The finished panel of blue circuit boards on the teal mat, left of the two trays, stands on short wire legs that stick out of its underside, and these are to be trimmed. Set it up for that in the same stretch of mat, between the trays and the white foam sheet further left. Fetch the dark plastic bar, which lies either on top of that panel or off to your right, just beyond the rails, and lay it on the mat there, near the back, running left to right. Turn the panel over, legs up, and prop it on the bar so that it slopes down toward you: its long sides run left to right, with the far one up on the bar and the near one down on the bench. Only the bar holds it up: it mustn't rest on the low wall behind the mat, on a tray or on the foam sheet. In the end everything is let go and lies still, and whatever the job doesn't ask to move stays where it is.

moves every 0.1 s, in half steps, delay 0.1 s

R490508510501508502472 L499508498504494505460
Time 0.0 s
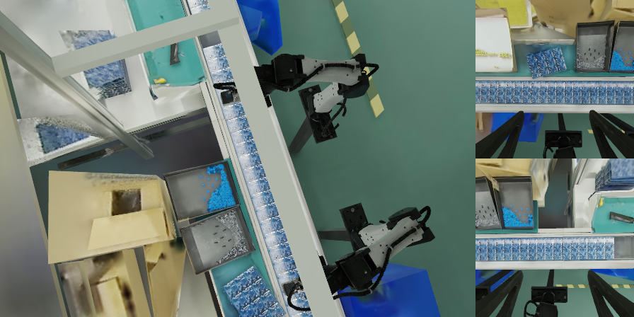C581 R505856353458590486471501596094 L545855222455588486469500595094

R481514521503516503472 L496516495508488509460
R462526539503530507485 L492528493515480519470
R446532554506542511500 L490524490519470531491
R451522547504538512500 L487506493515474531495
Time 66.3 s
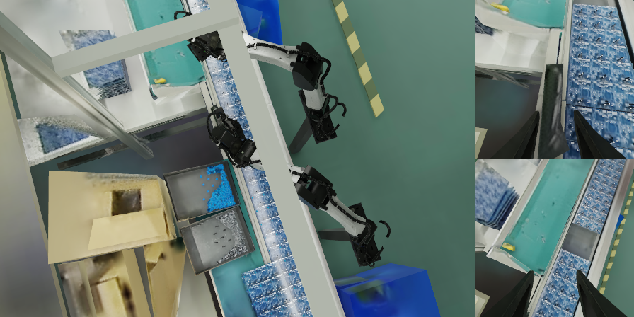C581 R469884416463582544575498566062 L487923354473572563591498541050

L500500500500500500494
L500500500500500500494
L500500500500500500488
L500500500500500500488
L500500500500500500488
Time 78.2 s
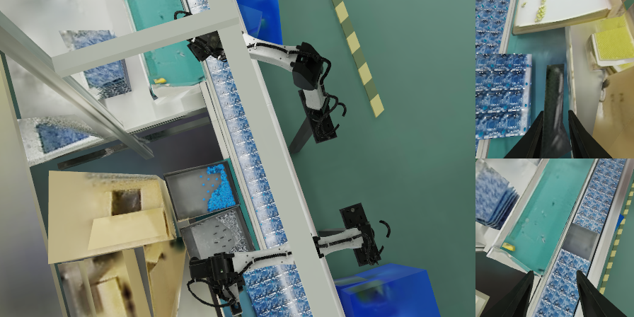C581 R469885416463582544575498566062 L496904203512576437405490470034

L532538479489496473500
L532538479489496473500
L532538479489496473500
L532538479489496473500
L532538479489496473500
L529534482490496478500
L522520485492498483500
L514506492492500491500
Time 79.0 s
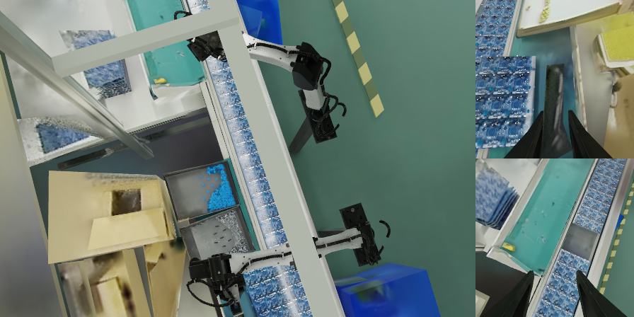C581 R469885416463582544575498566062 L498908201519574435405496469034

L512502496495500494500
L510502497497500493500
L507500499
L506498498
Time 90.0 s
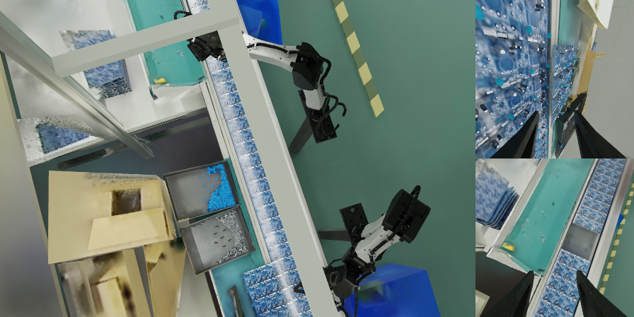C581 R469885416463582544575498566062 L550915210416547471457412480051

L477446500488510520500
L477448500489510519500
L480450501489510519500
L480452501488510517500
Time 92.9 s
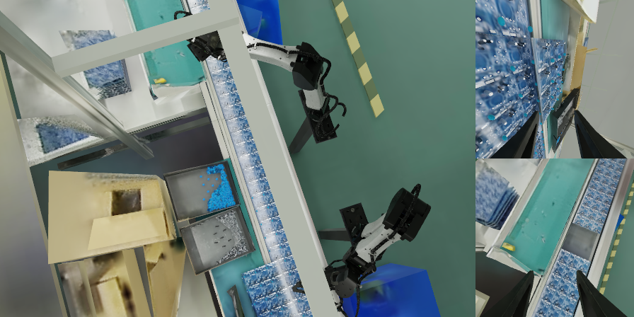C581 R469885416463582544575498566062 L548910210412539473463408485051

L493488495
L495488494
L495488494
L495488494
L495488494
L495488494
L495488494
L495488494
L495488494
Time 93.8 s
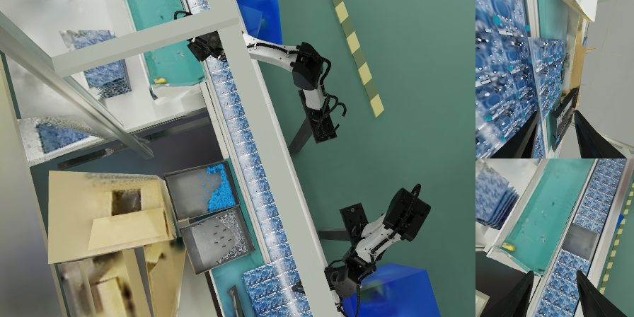C581 R469885416463582544575498566062 L547910210412539474464408486051

L496492495
L497494497
L499496498
L497496497
L497496497
L499506496498500501494
L499516493498500501494
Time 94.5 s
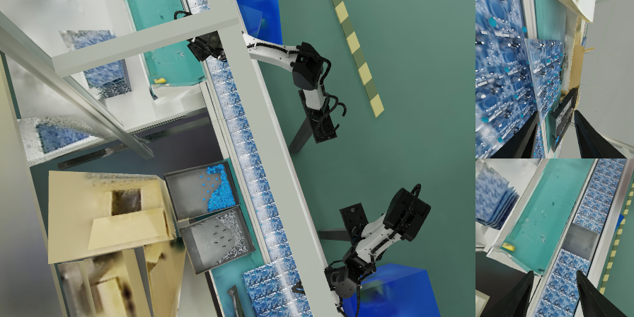C581 R469885416463582544575498566062 L547909210411538474464408487050

L500528490
L502536493
L503536495
L504536499
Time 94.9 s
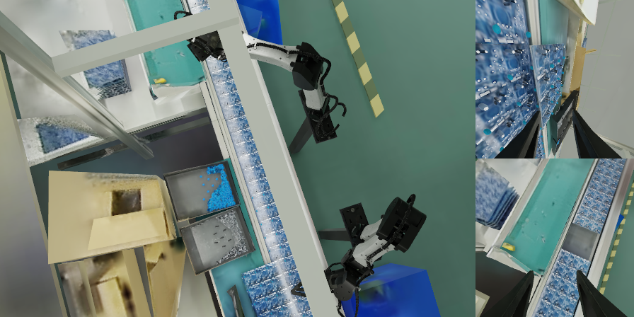C581 R469885416463582544575498566062 L546912208411538473465408486045

L506532501
L505526503
L503516503
L499512506
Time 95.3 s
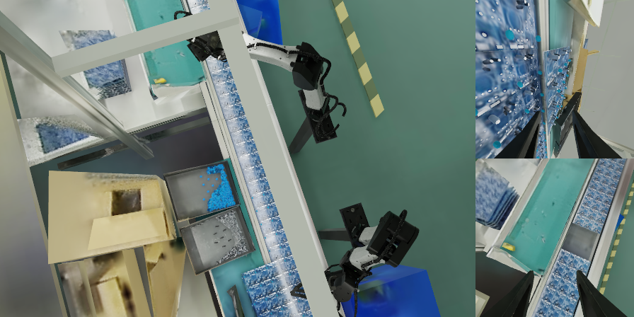C581 R469885416463582544575498566062 L546916206411537473465407485045

L492512506
L487514506
L480516501
L472512494
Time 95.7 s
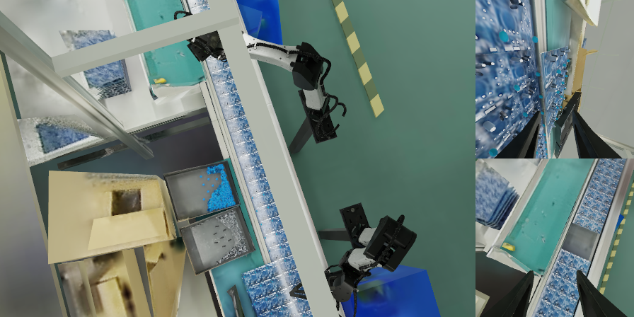C581 R469885416463582544575498566062 L545916206411536474466407487045

L477506490
L480504488
L481508489500494497500
L480510491
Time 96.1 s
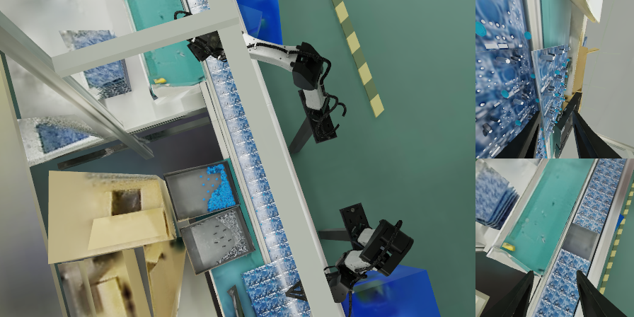C581 R469885416463582544575498566062 L542916205410536474466407487045

L482506491
L485504491
L482504491
L480506491
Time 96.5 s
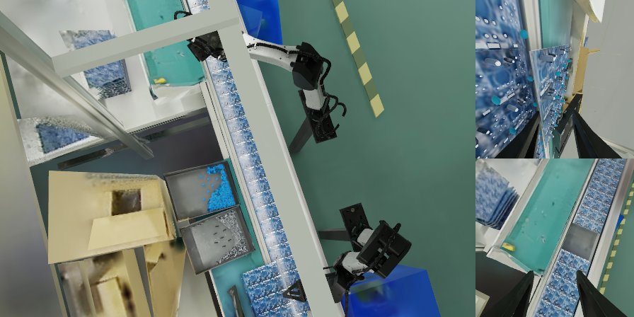C581 R469885416463582544575498566062 L540917205411537474465407487045

L478506489
L485504491
L489502493
L493504495
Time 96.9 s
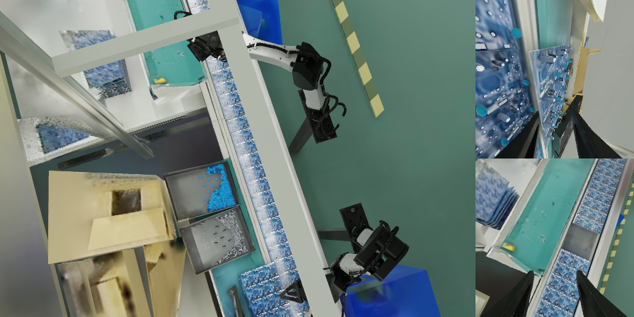C581 R469885416463582544575498566062 L537917204411537474465407486045

L495504497
L495504497
L495504497
L495504497
L495504497
L495504497
L495504497
L495504497
L495502497
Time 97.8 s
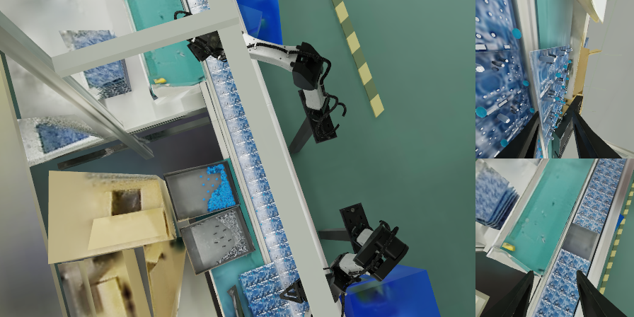C581 R469885416463582544575498566062 L537917204411538474465407486045

L496502498
L496502498
L496502498
L496502498
L496502498
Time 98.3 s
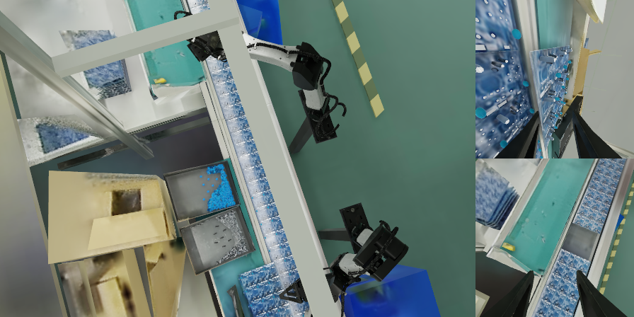C581 R469885416463582544575498566062 L537917204411538473465407486045

L497502497
hold
hold
hold
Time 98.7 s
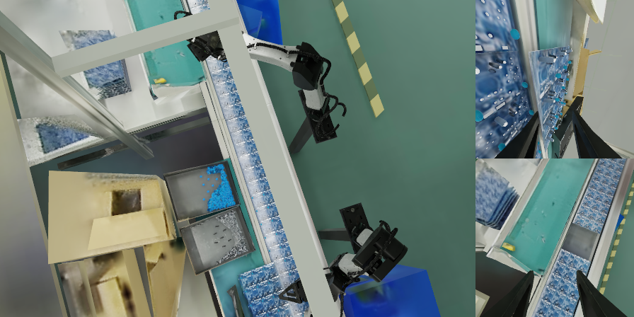C581 R469885416463582544575498566062 L537917203411538473465407487045

hold
L499504498
L496506498
L490506498
L487504497
L492504499
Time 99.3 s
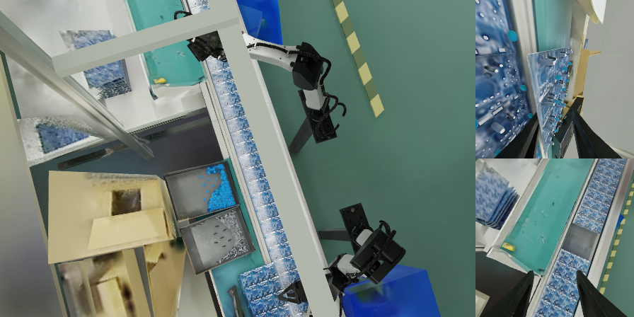C581 R469885416463582544575498566062 L536918203411537472465407487045

L492502499
L492502499
L492502499
L494502499
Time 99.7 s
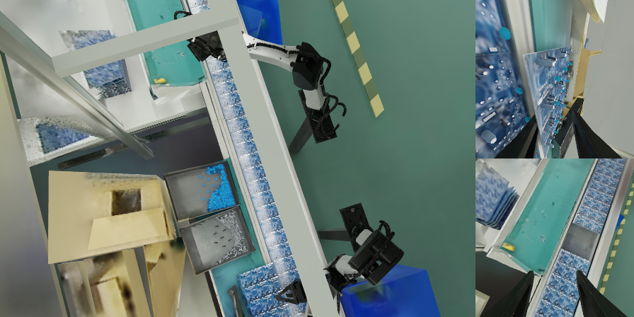C581 R469885416463582544575498566062 L534918202412538472465407487045

hold
hold
hold
hold
L501502502500502500460
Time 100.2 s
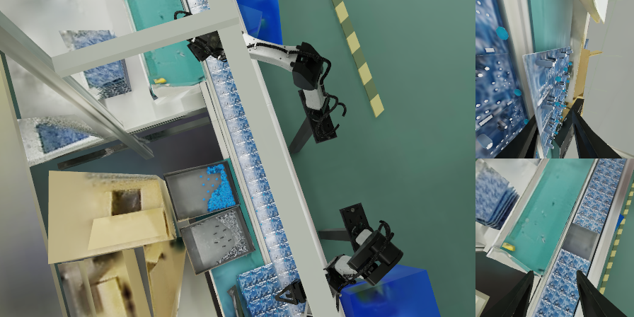C581 R469885416463582544575498566062 L534918202412538472465407487045

L501502502500502500460
L501500502500502500474
L503504503502500499493
L504508505503500497494
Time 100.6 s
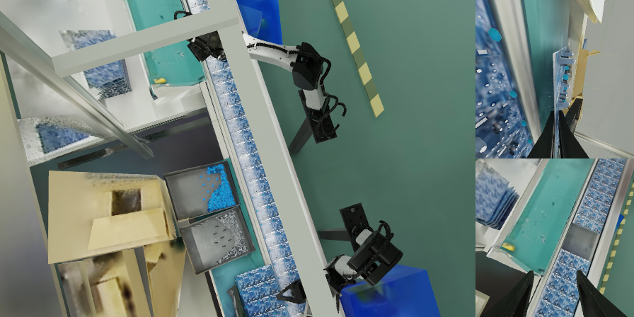C581 R469885416463582544575498566062 L533917202411536472466407488006

L504510505503500497494
L505510503505500496494
L504510505
L505512506
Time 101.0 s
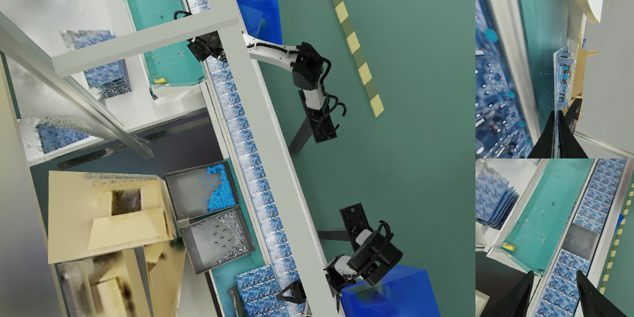C581 R469885416463582544575498566062 L533917202411536472466407489006

L507512505505500496495
L507512505505500496495
L507502505505500496495
L509492505505500496495
L511484507503500495495
L512476508505500496495
L512464506
L519478511511500491500
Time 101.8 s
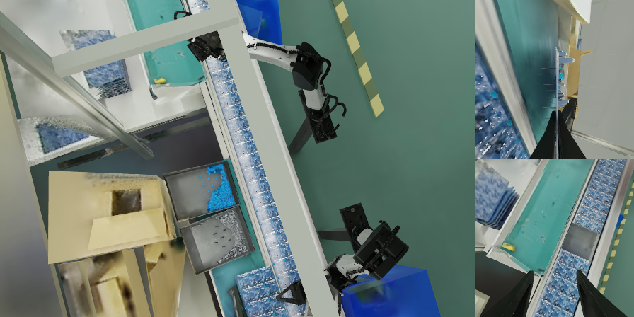C581 R469885416463582544575498566062 L533912202410533471468406491003

L515460509509500492500
L509442505505502496500
L509436505
L512442506506502495498
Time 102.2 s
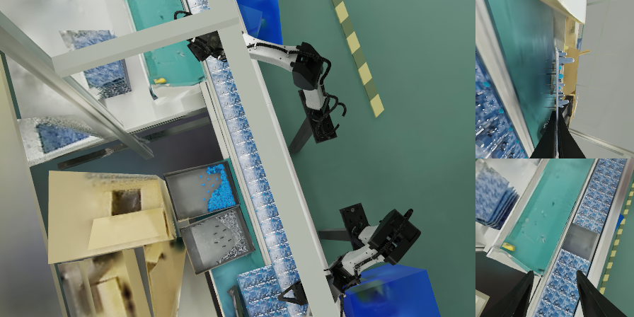C581 R469885416463582544575498566062 L533904202411535472467406490003

L515458509508502494498
L515468509508502494498
L513486507508502494498
L512494506505502496498
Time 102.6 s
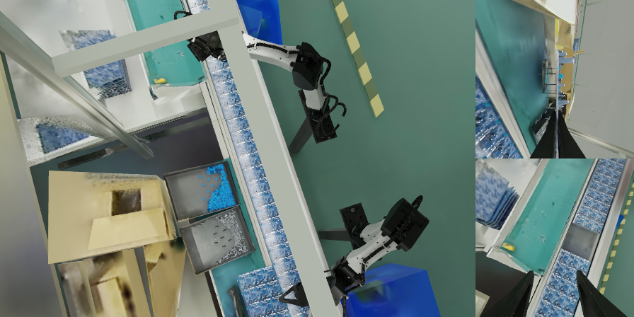C581 R469885416463582544575498566062 L534897203411536472466407489003

L511494504
L510488502
L508486501
L507484502
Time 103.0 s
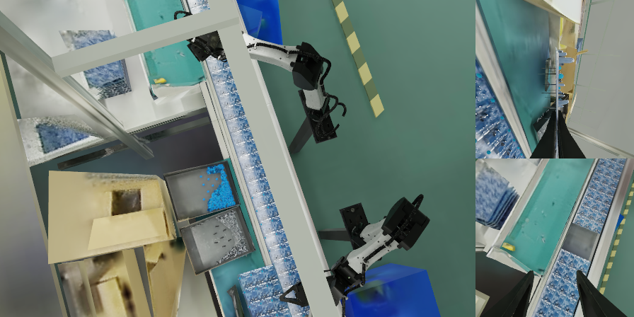C581 R469885416463582544575498566062 L534898203412539473464408486003

L507484502
L508484501
L507484502
L507484502
L508484501
L508484501
L507484502
L507484502
L507482502
L507482502
L507484502
L506482501
L506482501
L504468502491504502498
L501454502484506503498
L496426501471508503498
L490406500461512503498
